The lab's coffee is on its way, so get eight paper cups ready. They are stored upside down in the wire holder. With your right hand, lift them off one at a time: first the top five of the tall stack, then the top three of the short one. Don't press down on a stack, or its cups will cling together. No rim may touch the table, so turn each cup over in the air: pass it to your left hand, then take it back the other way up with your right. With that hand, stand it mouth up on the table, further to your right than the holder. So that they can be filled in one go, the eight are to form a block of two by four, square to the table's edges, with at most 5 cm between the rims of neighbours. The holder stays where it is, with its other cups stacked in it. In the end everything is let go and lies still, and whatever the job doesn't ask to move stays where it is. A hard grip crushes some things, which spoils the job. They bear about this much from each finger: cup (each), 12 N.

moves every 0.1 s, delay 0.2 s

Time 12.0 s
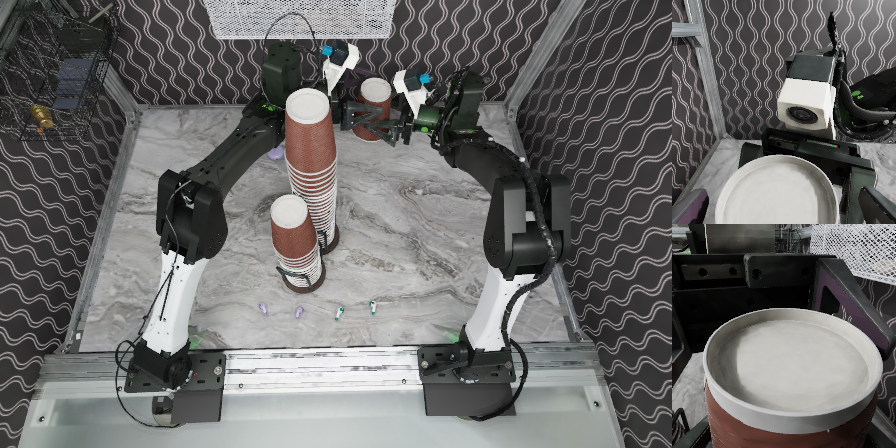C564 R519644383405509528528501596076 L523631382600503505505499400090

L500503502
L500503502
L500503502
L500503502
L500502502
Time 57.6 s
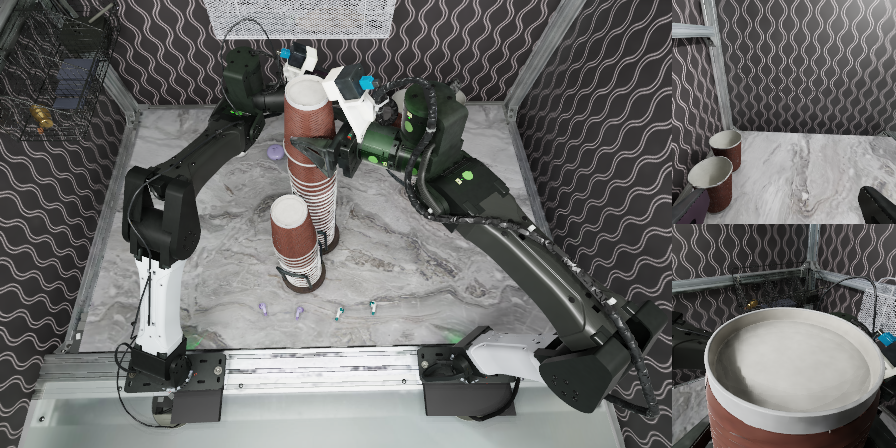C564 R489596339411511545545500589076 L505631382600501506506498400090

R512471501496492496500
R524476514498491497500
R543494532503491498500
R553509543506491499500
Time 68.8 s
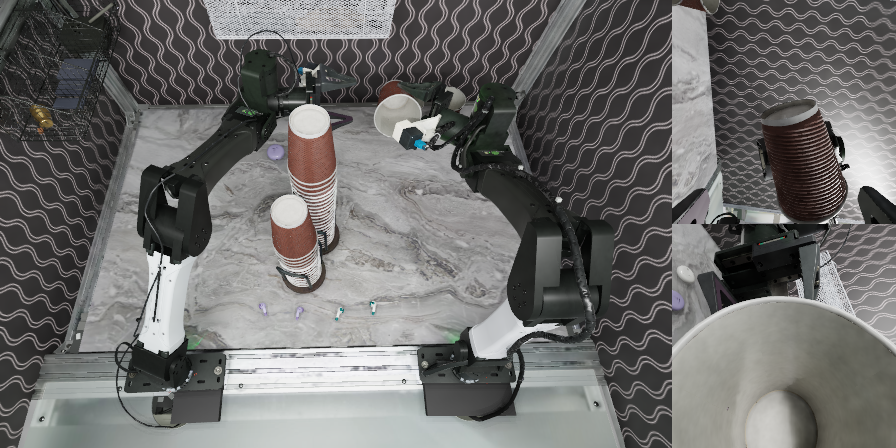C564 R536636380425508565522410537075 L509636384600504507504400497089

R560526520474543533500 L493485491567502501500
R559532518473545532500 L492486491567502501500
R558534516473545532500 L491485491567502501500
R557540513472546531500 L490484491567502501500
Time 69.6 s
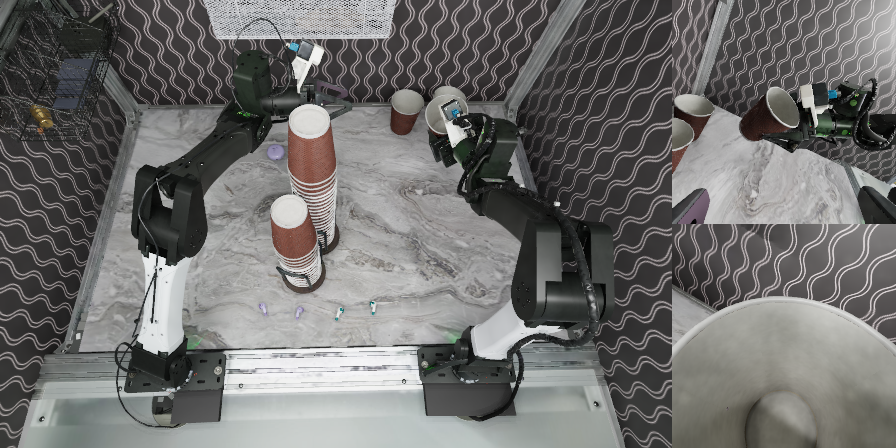C564 R568663388486536592592470525075 L508635383600502505506464407089

R535546527490529520500 L490486494527500500500
R527541528499518513500 L491487494517500500500
R517536520503509506500 L491487494510500499500
R510528516506503502500 L491486494506500499500
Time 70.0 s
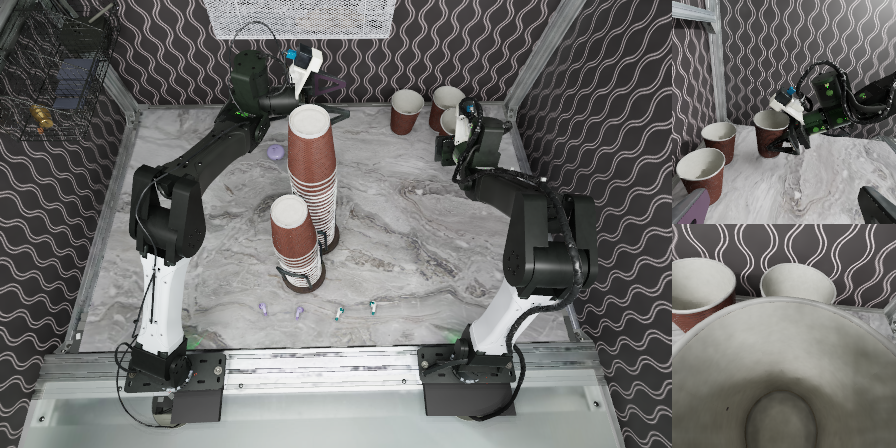C564 R577682393505554584600493499075 L508635383600502506506492400089

R505516512506501500500 L491486494504500499500
R503513507504500499500 L491485494504500499500
R503509505 L492486494504500499500
R503506504 L493486495504500499500
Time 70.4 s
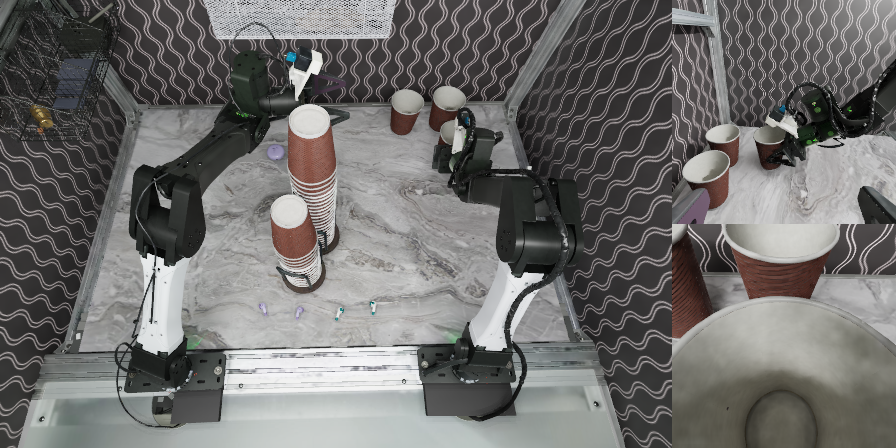C564 R579692395506556583600495496075 L507635383600502506506495400089

R503502505503500499500 L496490497
R503501505503500499500 L499498498
R503501505503500499516 L500504500
R503501505503500499516 L501506501
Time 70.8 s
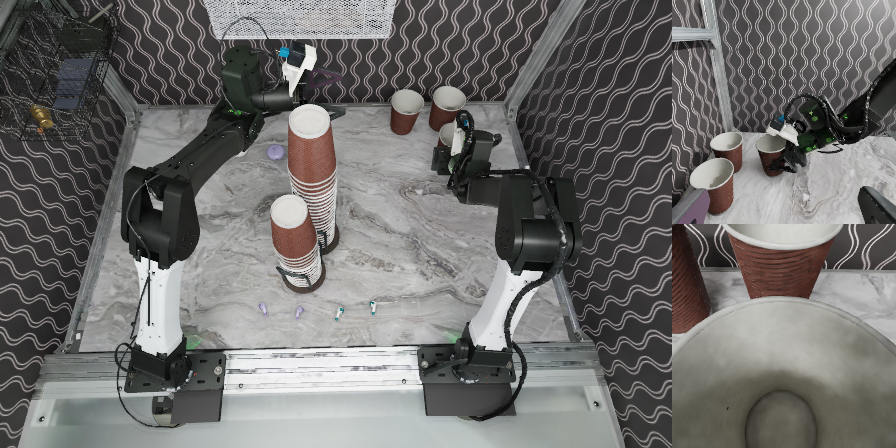C564 R579693394506556583600495496075 L505630382600501506506500400089

R503501505503500499510 L501504501
R503501503 L501503501
R502500502 L501503501
L501503501
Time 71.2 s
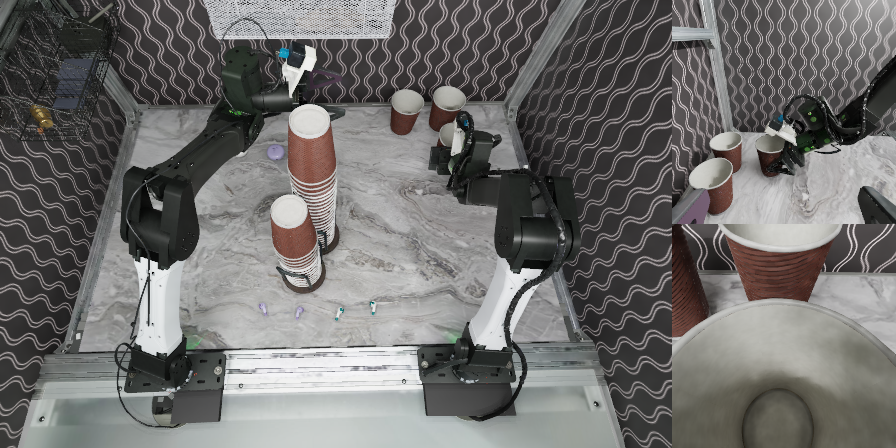C564 R579693395506554584600495496089 L505631382600501506506499400089

L501503501
L501503501
R499502499 L501503501
R499502499 L501503501
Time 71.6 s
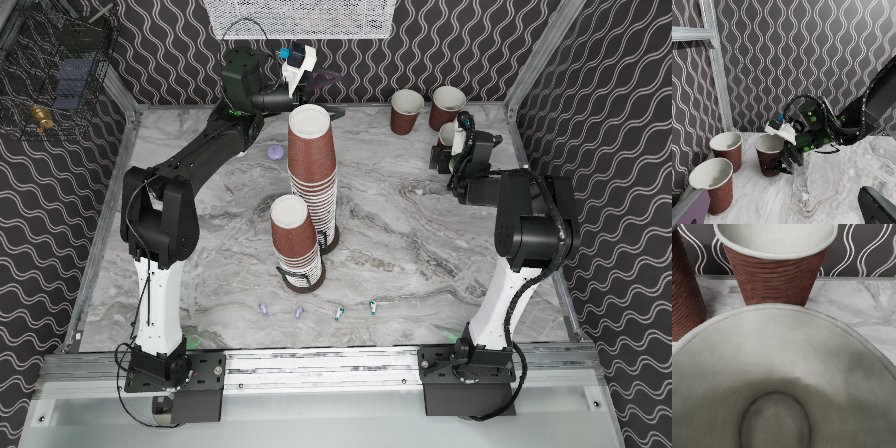C564 R580693396506553584600494496090 L505631382600501506506499400089

L500503501
L500503501
L500503501
L500503501
L500503501
L501503501
L500502501
L500502501
L500502501
L500502501
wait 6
R499500494498501501500
R498500488496501501500
R497491475495502501500
R497477466496502500500
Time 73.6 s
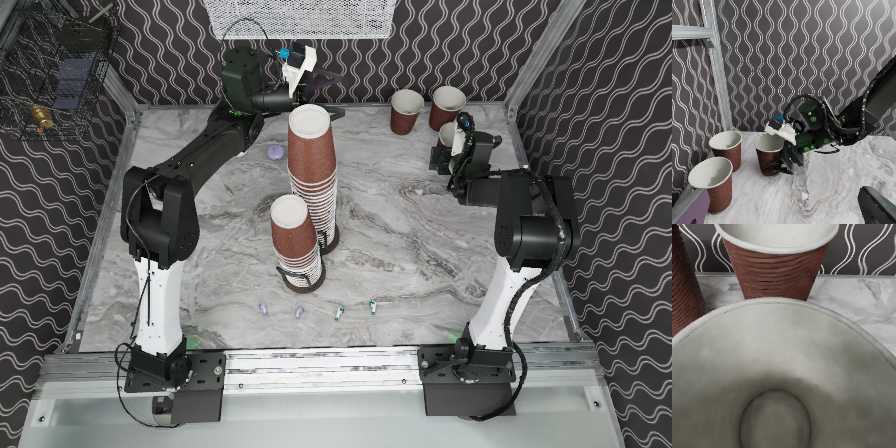C564 R580695394506555583600495496090 L505631382600501506506498400089

R490453456499501501500
R482437452501499501500
R468431448504491504500
R459435444504484505500
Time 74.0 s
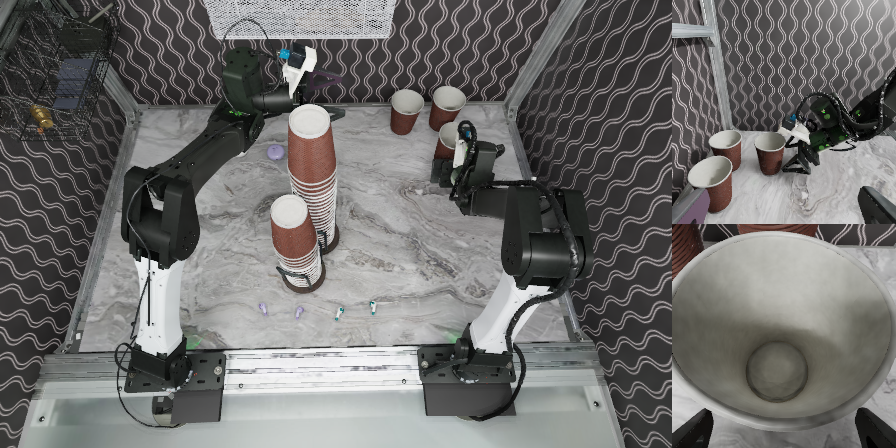C564 R578688381506560580600494496090 L505631382600501506506498400089

R452441442505476508500
R447443441507469510500
R442443442509464511500
R439442442511460512500
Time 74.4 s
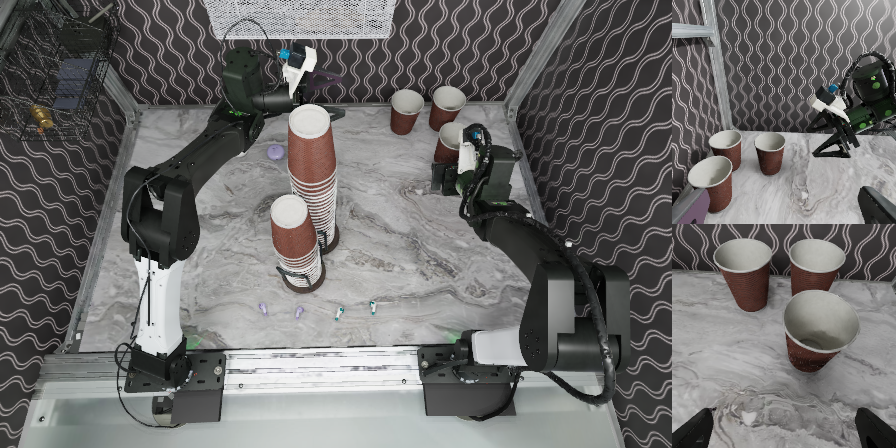C564 R567666364489552585599500513090 L505631382600501506506498400089

R438441445512459513500
R438441445513457513500
R438439449514459513500
R439433452515460512500
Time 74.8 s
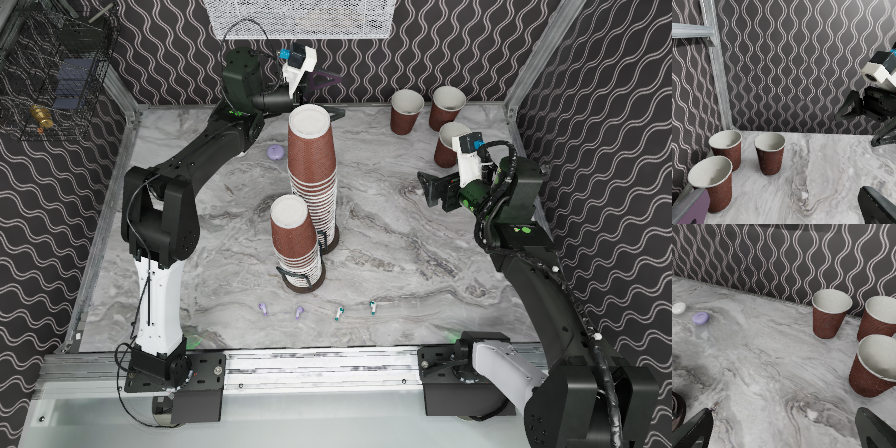C564 R550647348452536580587506549090 L505631382600501506506498400089

R438429459516464511500
R436425463517467510500
R437433471515475509500
R440437479513482508500
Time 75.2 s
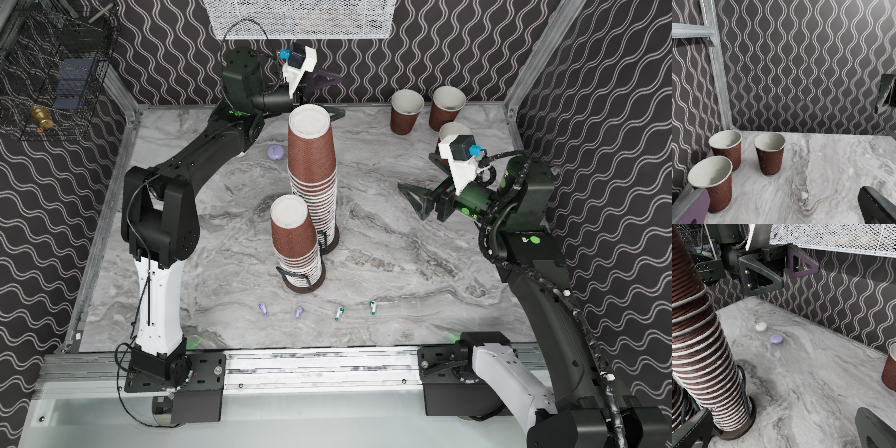C564 R532631337424521561564506577090 L505631382600501506506498400089

R447449489509490505500
R454460498506497504500
R467473501504499502500
R477481500503498502500
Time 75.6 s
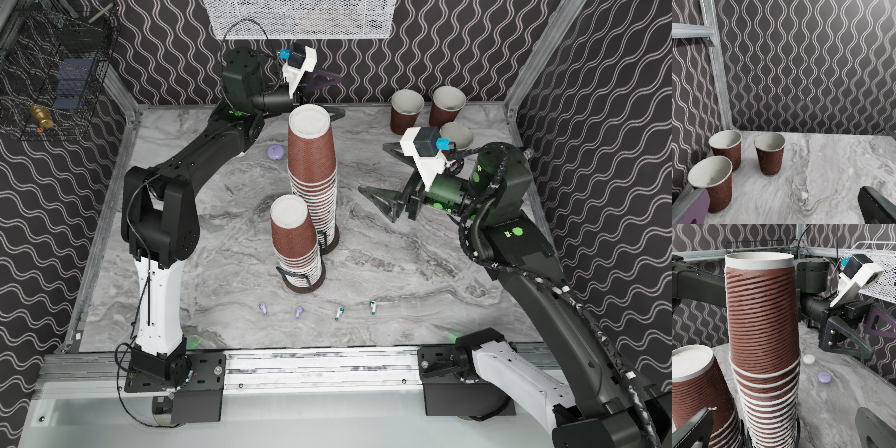C564 R512619331412513546546501589090 L505631382600501506506498400089

R490482501503500502500
R496480499504500503500
R499478498504501503500
R500478498504501503500
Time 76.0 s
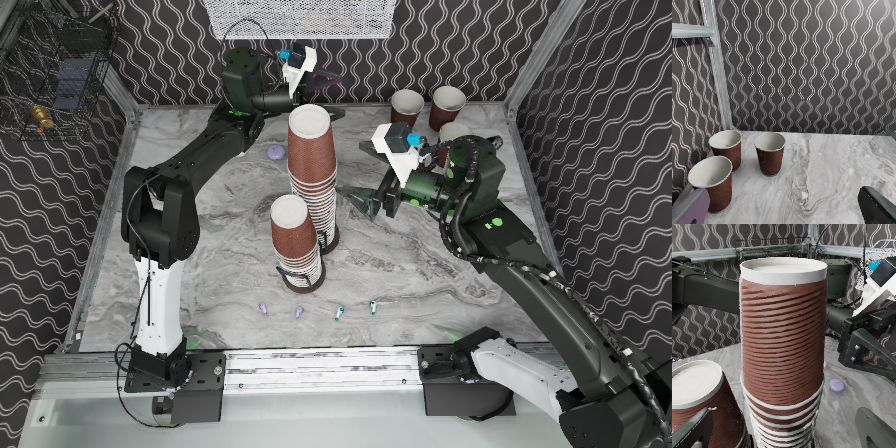C564 R506620331411515543544502590090 L505631382600501506506498400089

R500478498504501503500
R500479498504500503500
R500483498503500503500
R500489498502500502500
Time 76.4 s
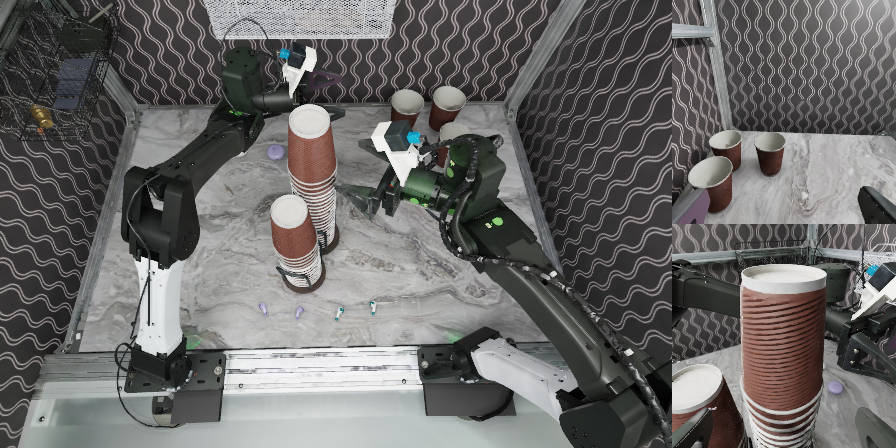C564 R506617331411513544545501589090 L505631382600501506506498400089

R501494498
R501495498
R501495498
R501496499
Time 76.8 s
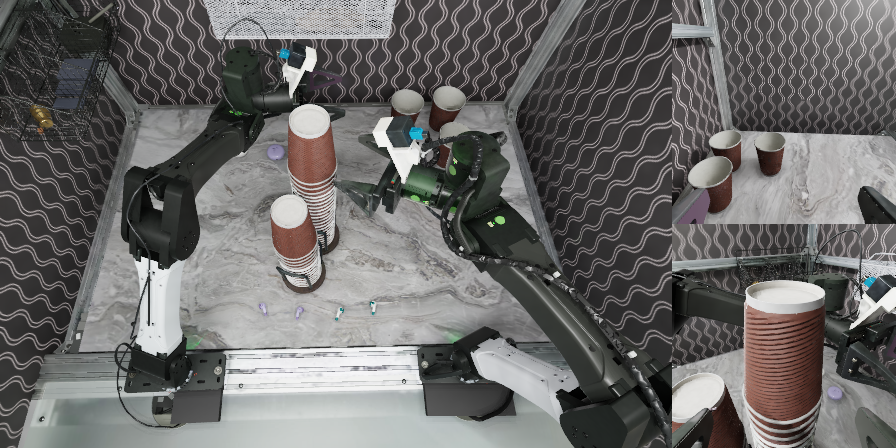C564 R506615331411512544545501589090 L505631382600501506506498400089

R500498500
hold
hold
hold
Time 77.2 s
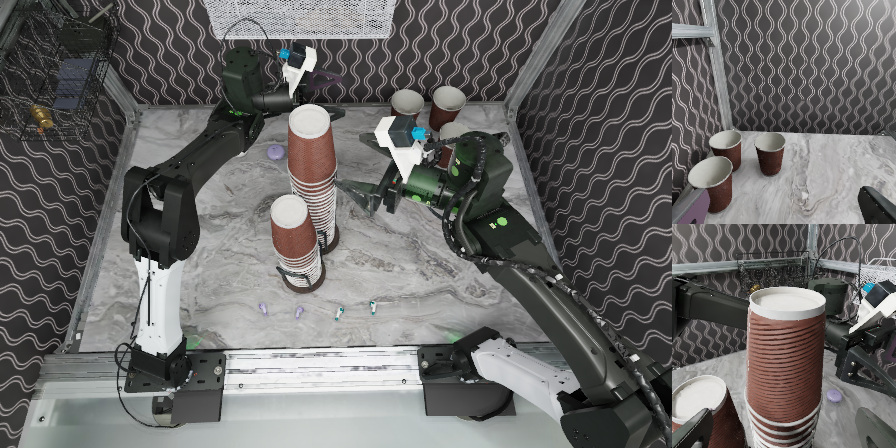C564 R506614331411510544545500589090 L505631382600501506506498400089

hold
R496497507502503501500
R491494514503505502500
R477496520503504502500
R466501527501504501500
R464507525499502500500
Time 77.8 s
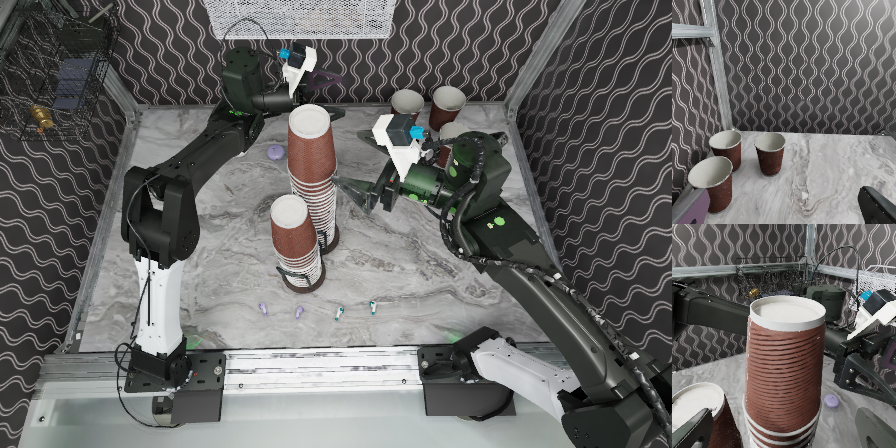C564 R503612332412507546546498589090 L505631382600501506506498400089

R469509521498501499500
R479508513498500499500
R483507508498499499500
R490506504
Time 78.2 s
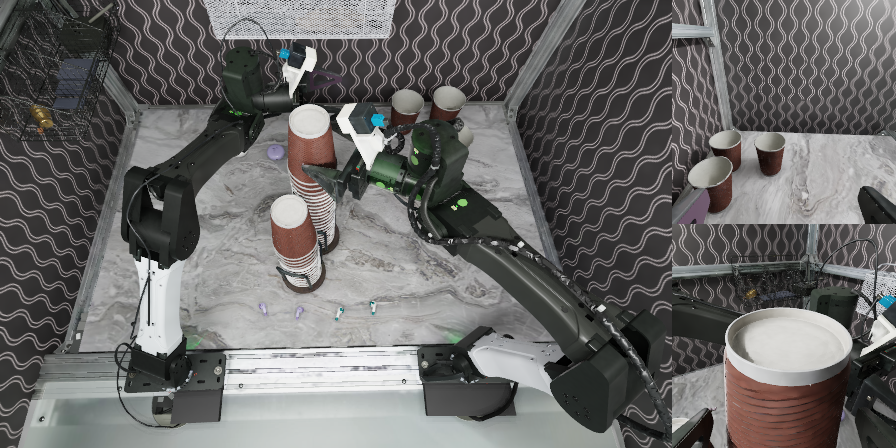C564 R492615338411509545545499589090 L505631382600501506506498400089

R494506504
R497505504
R498505503
R498505503
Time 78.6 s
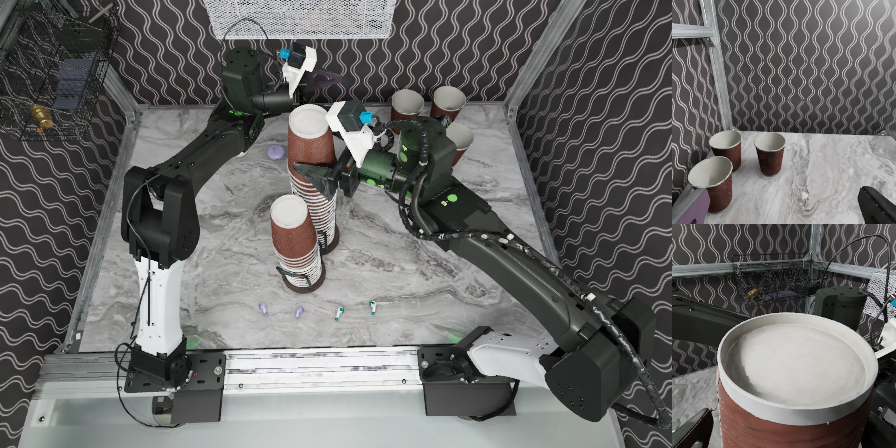C564 R490615338411510544545500589090 L505631382600501506506498400089

R498505503
R498505503
R498503502
hold
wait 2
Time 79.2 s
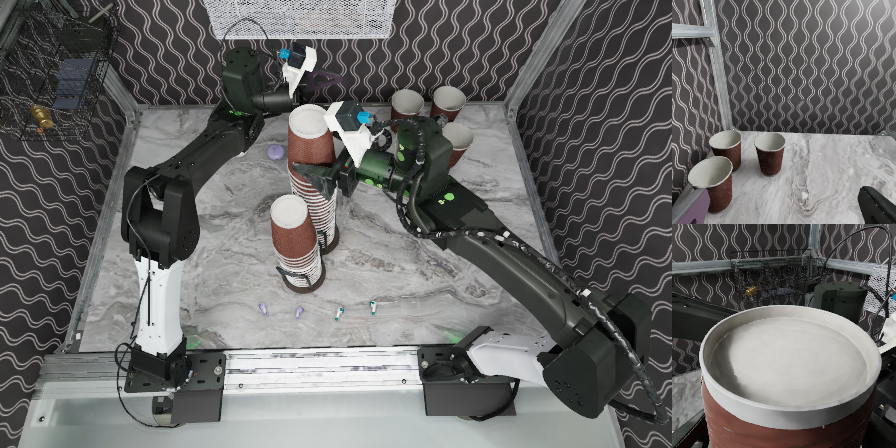C564 R489616339411511545545500589090 L505631382600501506506498400089

hold
hold
hold
R500500500500500500484
R500500500500500500484
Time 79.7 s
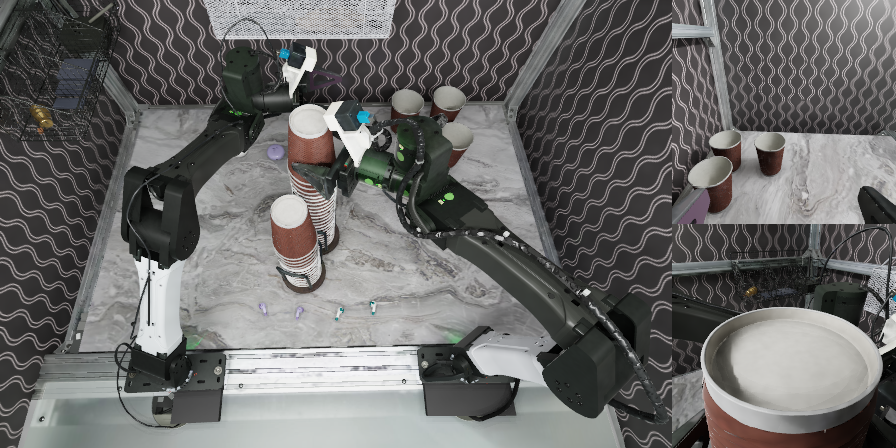C564 R489616339411511545545500589090 L505631382600501506506498400089

R500500500500500500491
hold
hold
hold
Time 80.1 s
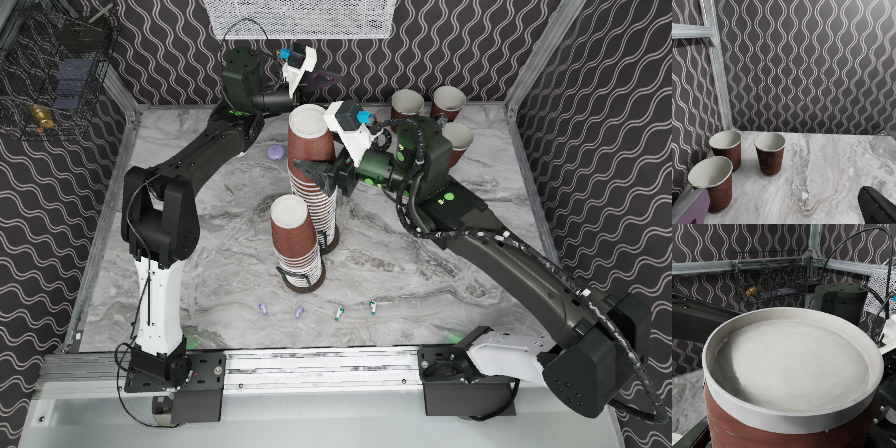C564 R489616339411511545545500589076 L505631382600501506506498400089

R501501499498500498500
R501503498495500497500
R502492498494500495500
R502484498492500495500
R502465497493500495500
R501455496493499495500
R500456494494497495500
